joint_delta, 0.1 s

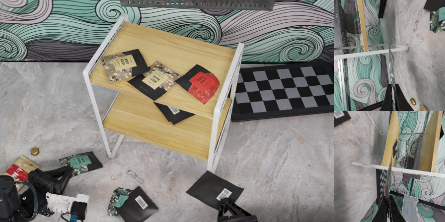R joints 88 57 45 -51 67 -31, 157 -118 229, 93 16 -34, 33 9 94, 3. L joints 6 54 8 24 35 101, 282 236 123, 82 -48 -32, -30 12 -95, 3. Camera -126 0 924, 59 0 -81, 0 -100 0

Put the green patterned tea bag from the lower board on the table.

R485487441506475537497 L513549505539500526497
